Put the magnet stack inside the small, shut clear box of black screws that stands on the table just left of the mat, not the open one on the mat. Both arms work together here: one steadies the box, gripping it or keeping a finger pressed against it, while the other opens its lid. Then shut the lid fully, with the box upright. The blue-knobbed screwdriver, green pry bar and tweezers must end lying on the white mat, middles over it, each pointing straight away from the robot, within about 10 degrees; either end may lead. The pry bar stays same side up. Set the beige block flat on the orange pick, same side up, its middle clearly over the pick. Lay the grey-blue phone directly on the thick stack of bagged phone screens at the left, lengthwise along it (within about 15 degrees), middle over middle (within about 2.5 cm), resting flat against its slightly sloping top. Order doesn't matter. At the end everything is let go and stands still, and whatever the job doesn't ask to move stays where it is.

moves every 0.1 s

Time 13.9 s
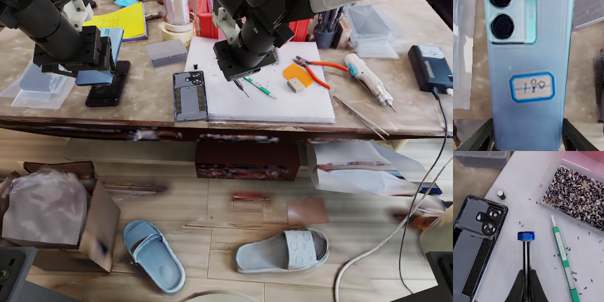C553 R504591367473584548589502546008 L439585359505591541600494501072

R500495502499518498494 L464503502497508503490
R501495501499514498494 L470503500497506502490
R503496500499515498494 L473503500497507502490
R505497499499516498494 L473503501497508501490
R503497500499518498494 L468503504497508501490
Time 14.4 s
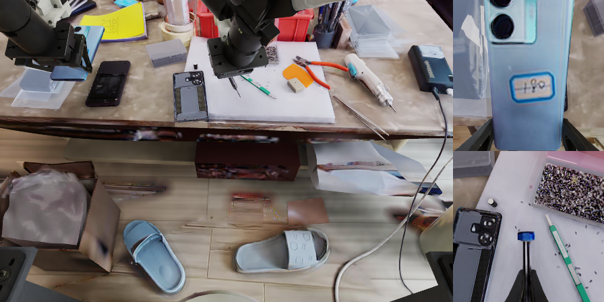C553 R503591368483585550596502529008 L424585363502592540600499497072

R503497499499514498494 L474503502498506501490
R503498499499515497494 L476503504498507501490
R505499499499516497494 L476503507498508501490
R504500500499518497494 L470503510498508501490
R505500498499514497494 L476503509498506500490
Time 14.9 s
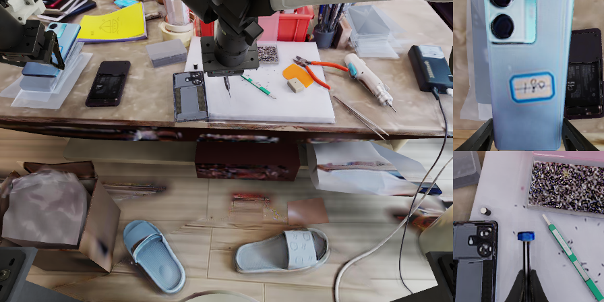C553 R501592369491586551599503513008 L409585366499592540600503496072

R506507497499512496493 L477505510498506500490
R507513497499512496493 L478506511498508500490
R506517499500511497493 L474507513498508500490
R505516499500509497494 L478520511498506500490
R505511499501506497494 L488532507499506499490
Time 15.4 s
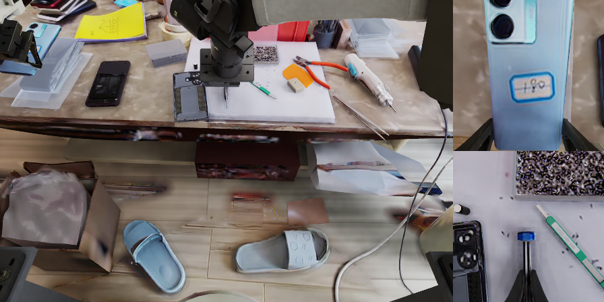C553 R502599369497587549600502502008 L396588370495592538600508494072

R504504499502504498494 L501532505500506497490
R504503499502503498494 L506529502500505497490
R504503499501502497494 L508519501500504496490
R504503498501502497494 L508513502501504496490
R504503498500502497514 L508510501500503496490
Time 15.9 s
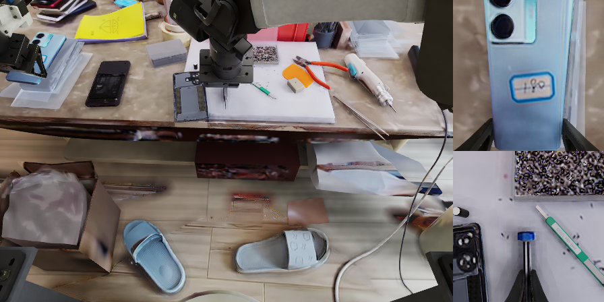C553 R502599369497586550600503501008 L395594372495592539599509491072

R504503498500502497514 L508511498499503496490
R504503498500501497511 L508512496498503496515
R505503498500501496500 L508512496498503496515
R504502498500501497500 L508512495498503496512
R504502498 L507513492496502496500
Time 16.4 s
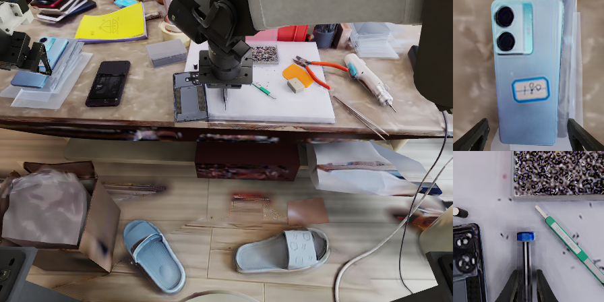C553 R502599369499586551600502500020 L396594373497591542599508490085

R503487499501500500500 L506513490495501497500
R500472501503500503500 L504509493496501498500
R500471501503500504500 L502505494
R499463501504500505500 L501487499503500500500
R498454502505500507500 L500471501507500500500
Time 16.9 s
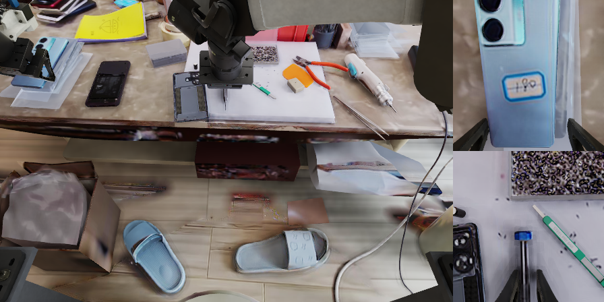C553 R503599369500586551600500499020 L397596372500592539599505489085

R497450502505500508500 L500461503510500501500
R495447504507500509500 L500452504513500501500
R500453505504493508500 L511464509514507500500
R505460505502486506500 L523480511513514498500
R510467505499479505500 L533493514512519497500
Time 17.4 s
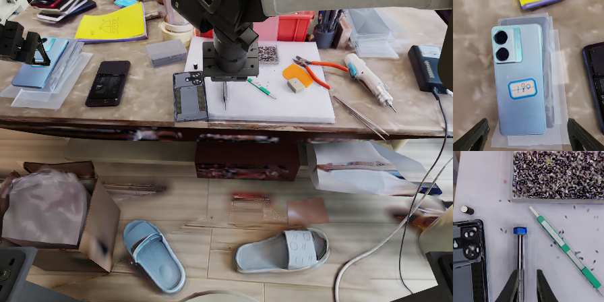C553 R505594368498586550600500505020 L400587373504587550598506483085

R510471507498476505500 L539496517512522496500
R508472509498474505500 L541493522514524496500
R504473507498472505500 L540495524515524495500
R502473503498470504500 L540499523514524494500
R502473502499470504500 L541499522513525493500
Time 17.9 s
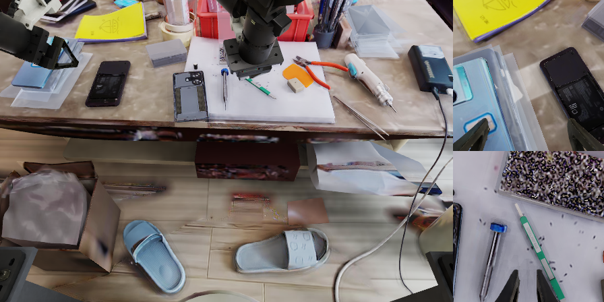C553 R513594370490591539595498530020 L414590379524580555590503456085

R504473502499470504505 L542497523513525492500
R506473502499470503505 L543494523514525492500
R507474502499470502500 L544490525515525491500
R509475499499470501500 L545485528516525490500
R503474498500477503500 L545484529516526489500
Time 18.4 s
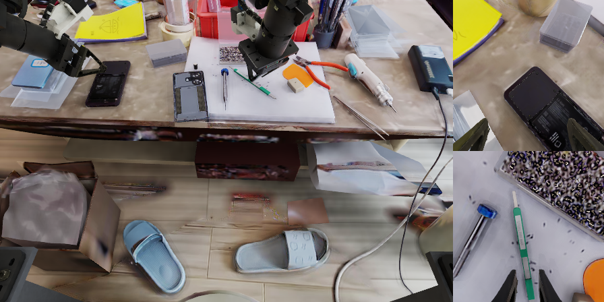C553 R519596371485595528583497556024 L429595384548572550574498432085

R497472498502484505500 L545485528514526489500
R492470499503490507500 L542486524513524489500
R491469500504493508500 L538487520511522490500
R491469501504494508500 L533487516510519491500
R491469502504495508500 L523486512508513493500
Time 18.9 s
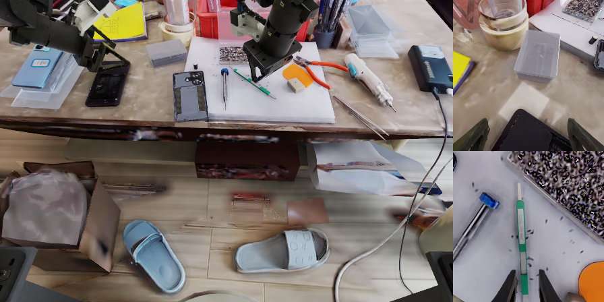C553 R520595370482595525577498563024 L442595391567561542554498416085

R492472502504497507500 L520487510506511494500
R494479502503498505500 L518488509505510494500
R496489502502499503500 L518489510505510494500
R498498503 L516492507504509495500
R498502503 L515494504503508496500
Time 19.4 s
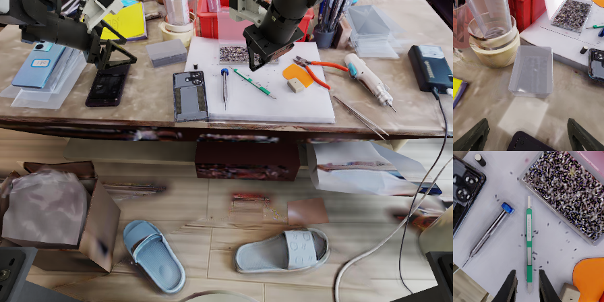C553 R518588370477593527576500566024 L447594393574556537545499411085

R499502502 L514493505502508496500
R499501503 L514493505502508496500
R499502502 L512493505502507496500
R499502502 L509494503501505497500
R500503501 L508494501501504498500
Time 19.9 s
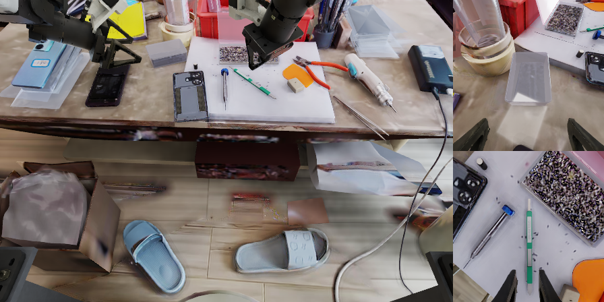C553 R518587370476593528575500566024 L449595395578554533540499408085

R501503501 L506493502501503498500
R501504500 L506492502501502498500
R501504500 L505492503
R501504500 L505493503
R501504500 L504494502
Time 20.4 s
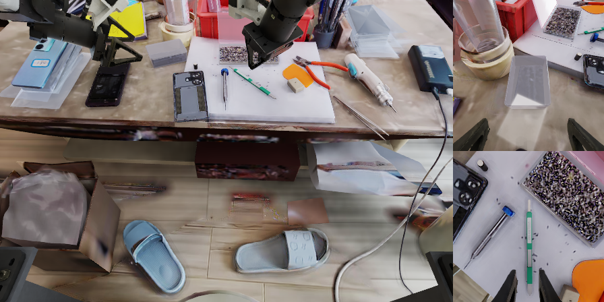C553 R517587370476593528575500566024 L450594395578553533539499408085

R501504500 L503497501
R501504500
R500504500
R500504499
R500504500
R500503500
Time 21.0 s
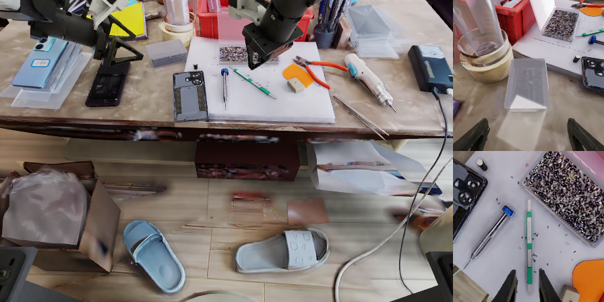C553 R517588370476593528575500566024 L451593395579552532538499407085

R500503500
R500501499
hold
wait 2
R497512506 L508510503
R493525513 L516521507500501500500
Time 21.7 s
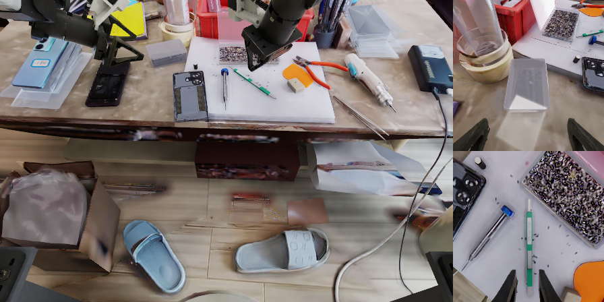C553 R517589371476593528575500566024 L452594395580552531538498407085

R493525513 L515521507
R496526509 L511520506
R499521504 L504514507503499501500
R499513504 L501509509505499501500
R501515501 L499509509504498501500
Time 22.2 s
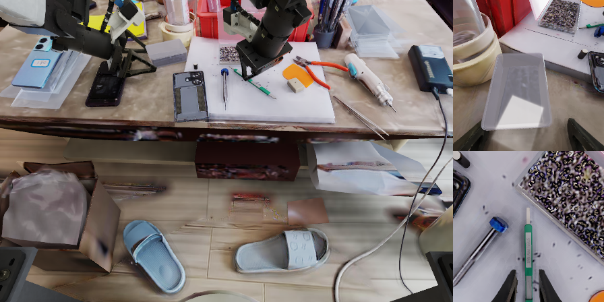C553 R515597374476593528576500565024 L457602395581552528535496406085

R503513499 L498506508504498501493
R503511499 L497502507504498501493
R504510498 L497501506503498501495
R504510497 L496501505503498501500
R505510497 L497501505502498501500
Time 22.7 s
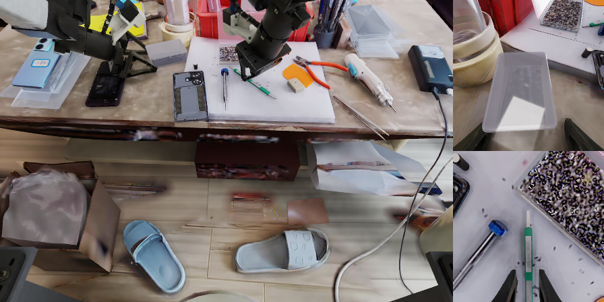C553 R514598374475592529576500565024 L457603396581551529535497406079

R505510497 L497502504502498502500
R504509497498500499476 L497502503
R503506498499500499476 L497503502
R502503498499500499491 L498502501
R502503498499500499494 L499502500
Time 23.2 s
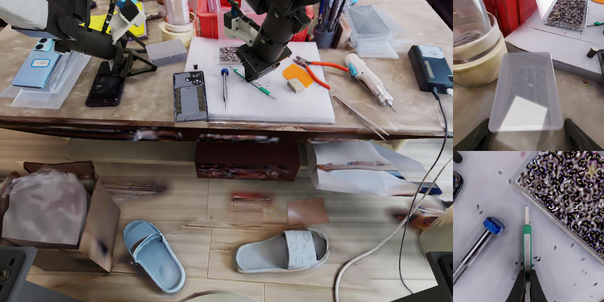C553 R515600374475593529576500565007 L457603397580552531537499407079

R502502498499500499494 L500502499
R502502498499500499494 L500502498
R502502498 L500501498
R502502498 L500501498
R502502498 L500501498
R502501498 L500501498
R501493499501500501494 L500501499
R500486500502500502494
R500481500503500502494
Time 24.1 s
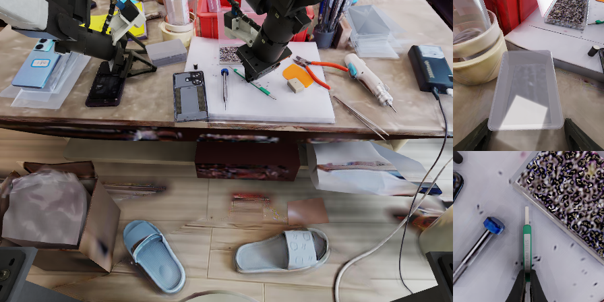C553 R515600374475592529576500565007 L457603397579552531537499407079

R500478501503500502494
R499478501503500502494
R499474501503500503494
R499471501504500503494
R499469502504500504494
R498466502505500504494
R497463503505500505494
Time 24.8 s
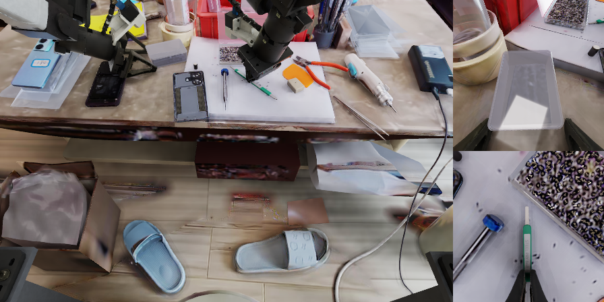C553 R516599374475593529576500565007 L457603397579552531537499407079

R497462503506500505494
R496462504506500505494
R495463505506500505494
R494463506507500505494
R494463507507500506494
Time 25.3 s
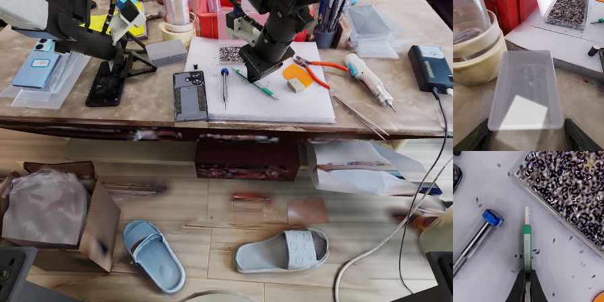C553 R516599373476593528576500565007 L457603397579552531537499407079

R494463507507500506494
R494466506506500505494
R495475505505500504494
R496488504503500502494
R497498503
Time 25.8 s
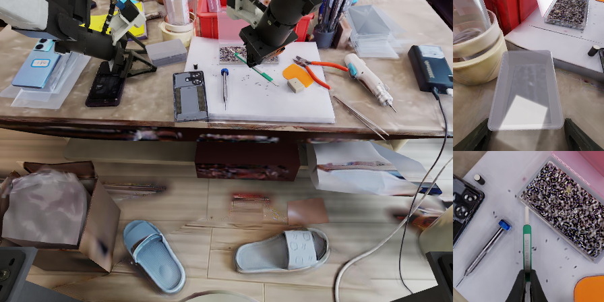C553 R515590374472590533576500565007 L457603397579552531537499407079

R497501502
R497502502
R499504501
R500505500
R500505500
R500505500
R500505500
R500505500
R500505500
R500505500 L498499500
R500505500 L495499499
R500505501 L496499499
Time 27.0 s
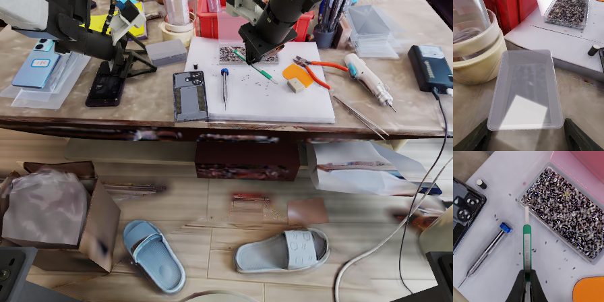C553 R515589375471590534576500565007 L457603397579552531537499407079

R500504501 L497499499
R500503500 L497499499
L497499499
L497499499
L497499499
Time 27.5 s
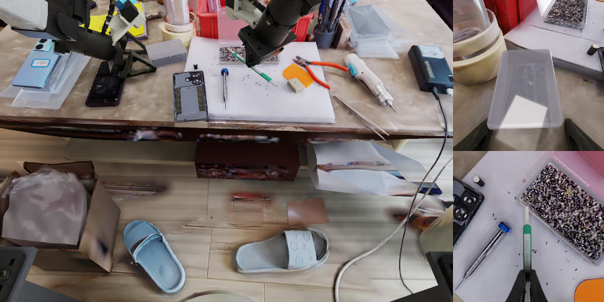C553 R515590375472590533576500565007 L456603397580552531537499407079

L497499499
hold
hold
hold
R501499498499507500494 L500500499500500500472
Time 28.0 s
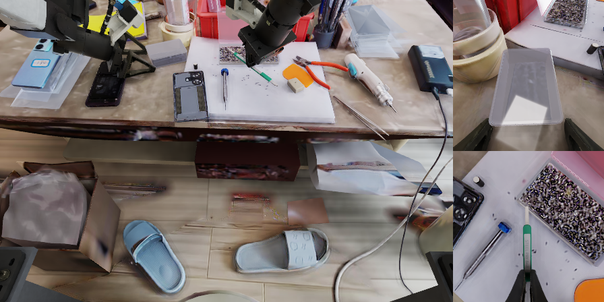C553 R515590375472590533576500565007 L456603397580552531536499407072

R501499495498515500494 L500499499500500500472
R501499492498521500494 L500500499500500500485
R500499489497525499494 L501500499500500500490
R500499486496526499494 L501500499500500500490
R503500487495528499494 L500500499500500500490
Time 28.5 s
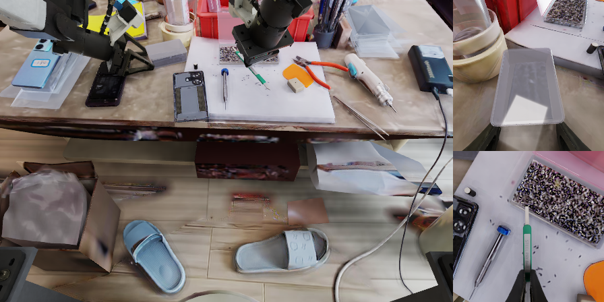C553 R514588373479590539589501545007 L456603397580552531536500407061

R506504488495529498494 L500500499
R509509488494529497494
R509514486493529497494
R509515485493529497494
R509524486494525497494 L500499499495498498490
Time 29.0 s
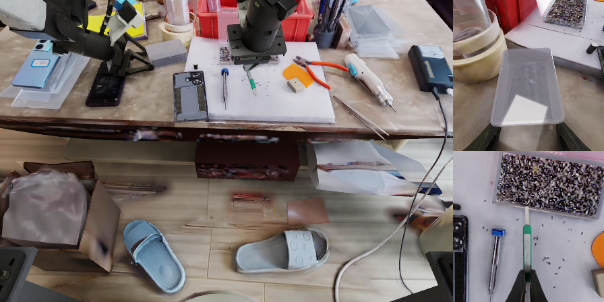C553 R513590371491592539599503515007 L456603397580552531536499407061

R509533487495521497494 L498497498490497495490
R509532490496515496494 L498496497487495493490
R509530492497509496494 L497495496484494491490
R507522494498505496494 L496495496482493490490
R506516494499503497494 L496495495481493489490
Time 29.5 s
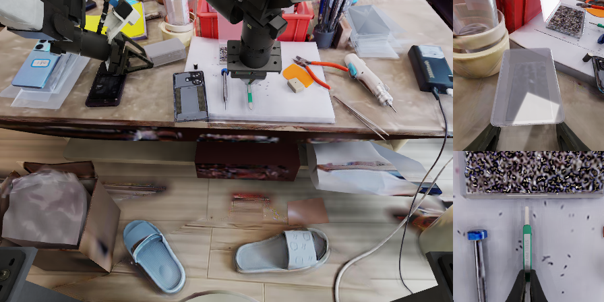C553 R515597369497593537600503501007 L455602396582549529540488409061

R505512495499502497494 L497496496485495492490
R505511494499502497494 L498498497489496495490
R505509494499501496514 L498499498493498497490
R505509494498501496513 L498500498495498498490
R505509494498501496511 L498500498495499498490
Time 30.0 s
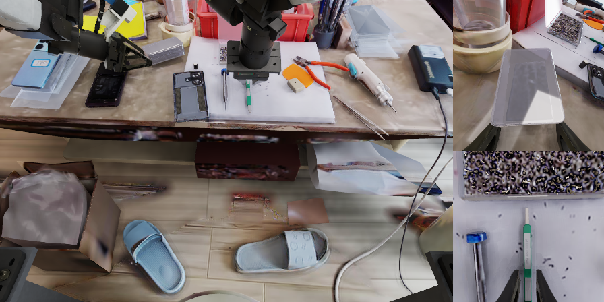C553 R515598369497592538600503500019 L455601396584547528542477412061

R505509494498501496500 L498500499496499498490
R505509494498501497500 L499500499496499499490
R505507494498500497500
R503491497501500500500
R500473500504500503500
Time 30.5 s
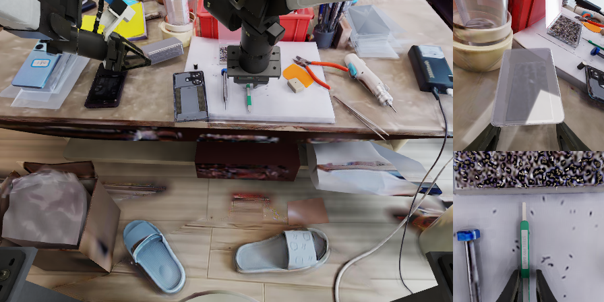C553 R515599368499593538600501499019 L454601395584547527542474413061

R500473501503500503500
R499463502505500505500
R498453503506500507500
R484454509511494507500
R470458515516488506500
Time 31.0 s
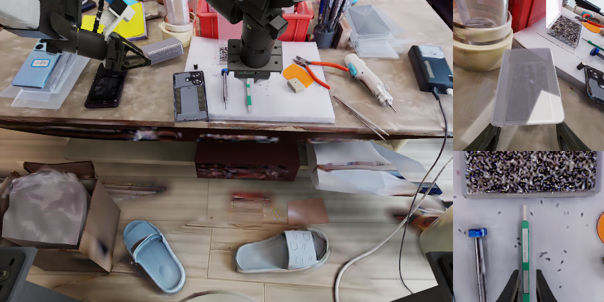C553 R515596368499592539600502499019 L454601395584547527543473414061

R458466521519483505494
R450470526521479506494
R447475530522478506493
R450484531522478505500
R451488531522478505500
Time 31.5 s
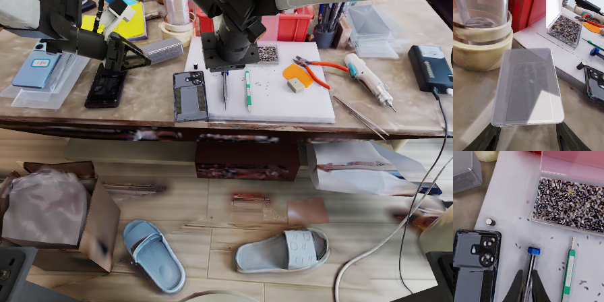C553 R499592374484582555597503524011 L454601395584547527543473414061

R449485530522478506500
R446479530523477509500
R444475530523477510500
R442473529522476512495
R443473527521476513495
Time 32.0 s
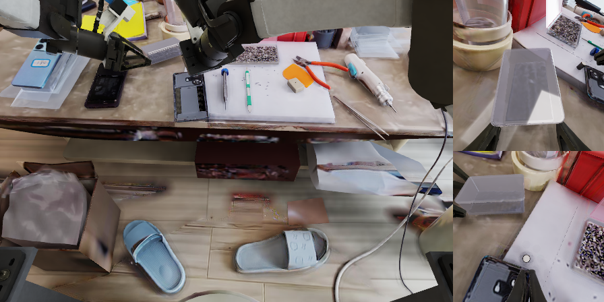C553 R484594383467569564588499547004 L454601395584547527543473414061

R455473520517481512500
R463477519515485511500
R468479520513488511500
R469480522513490511500
R475482518511492510500
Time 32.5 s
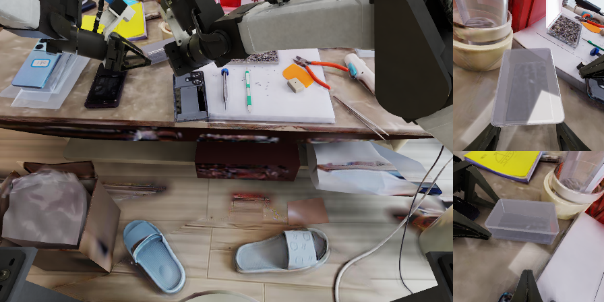C553 R474595387454560566581498558001 L454601395584547527543473414061

R480484515509494509500
R483482514508495509500
R484479515509495509500
R485479515508496509500
R486481515508496508500
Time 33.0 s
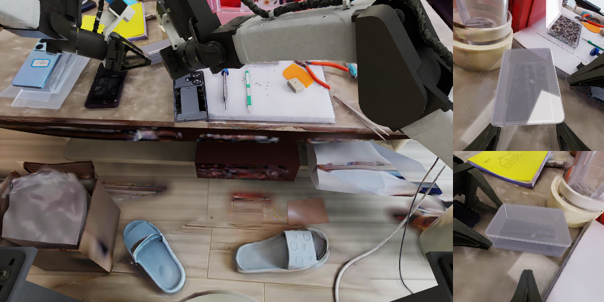C553 R470597390451556567580498560001 L454601395584547527543473414061

R487482515508497508500
R489482514507497508500
R492481512506497507500
R492478510506497507500
R493476510506497507500
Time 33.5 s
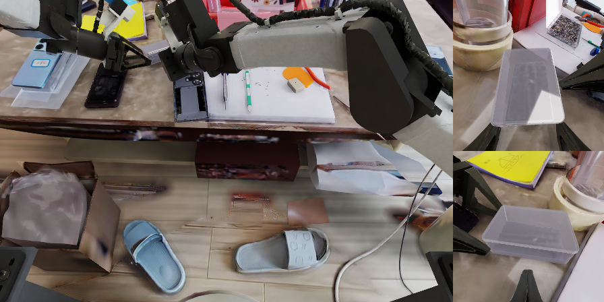C553 R469599391450554568580498560001 L454601395584547527543473414061

R493476509506496507500
R493476509505496507500
R494478508505497506500
R495483506504498504500
R496490502502499502500
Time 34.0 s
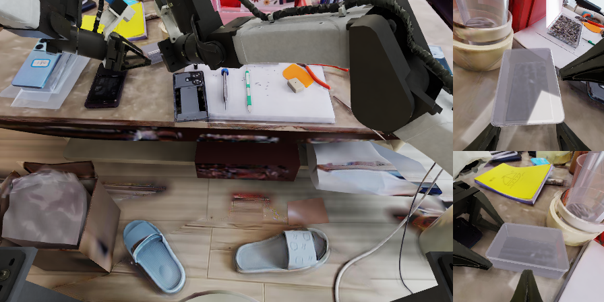C553 R468593394446548569579500562001 L454601395584547527543473414061

R497497499
R499502498
R501506498
R502507498
R502507499
R502507499
R502507499
R502506499
R502506499
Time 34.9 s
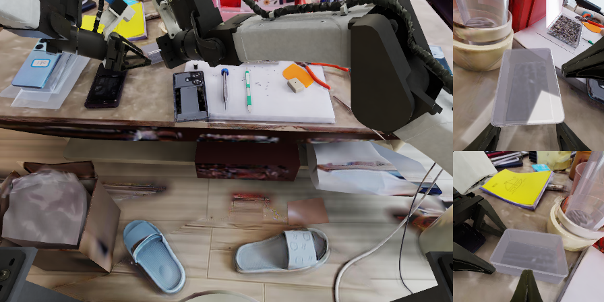C553 R467591394445546569578500562001 L454601395584547527543473414061

R502506499
R501506499
R501505499
R500504499
hold
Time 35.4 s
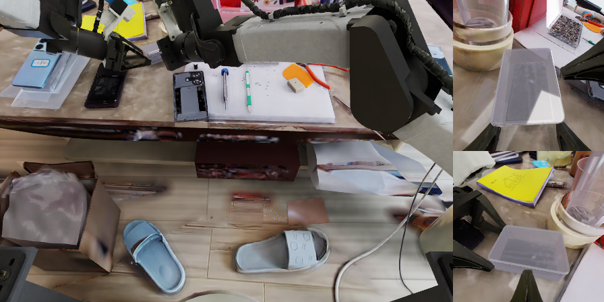C553 R467593394446548569578500562001 L454601395584547527543473414061

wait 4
L501500495498501498490
L502500491496503497490
L503500487494504496490
L505500483492505495490
L505500483492505495490
L504500484492504495490
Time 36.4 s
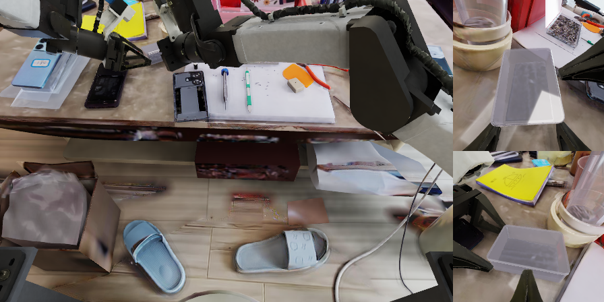C553 R467593394446548569578500562001 L455601395584547526542472414061

R499495501502500502500 L504500485493504495490
R497492502503500503500 L504500485493504495490
R496488504504500505500 L504500485493504495490
R494482505505500506500 L504500486493504495490
R493480505506500507500 L503500488495503496490
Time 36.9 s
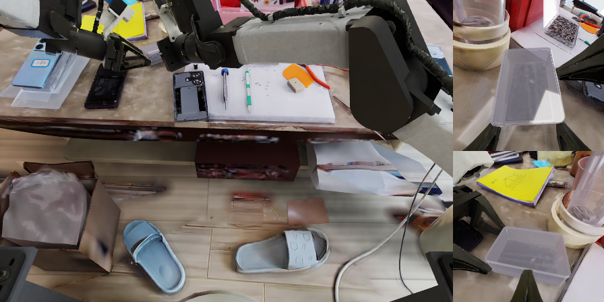C553 R467593394445547569578500562001 L454601394585546525541470414061

R493477506507500508500 L503501490495503497490
R494478507507500508500 L503501491496502498490
R495480506506500507500 L503501493497502498490
R495485508507500507500 L503502493498502499490
R495489511509499508500 L504502494
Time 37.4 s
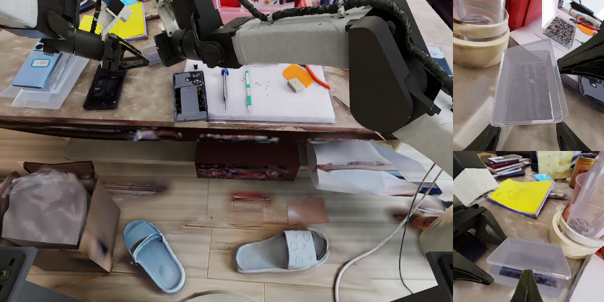C553 R465589395442540571578502563001 L454600393586545523540468414061

R496493513511498508500 L503502494
R498497514512498508500 L503502495
R501499515512498507500 L502502496
R501495514513498508500 L501503499
R500490513512498508500 L501503500
